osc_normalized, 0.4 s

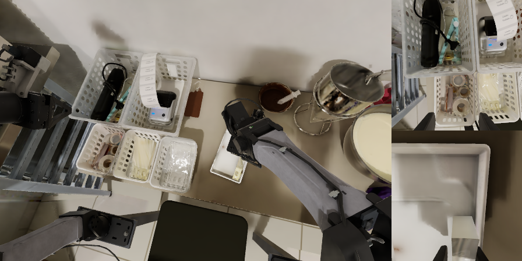R 327 -99 30, 19 -6 -98, -19 -98 2, 26. L 271 357 297, 46 -4 -89, -7 -100 1, 44. Camera 140 -34 671, 33 16 -93, 20 -98 -10

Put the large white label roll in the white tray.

[-0.009, -0.079, 0.247, -0.014, -0.035, 0.026, 0.42, -0.070, -0.008, -0.160, 0.035, 0.103, -0.249, 0.35]
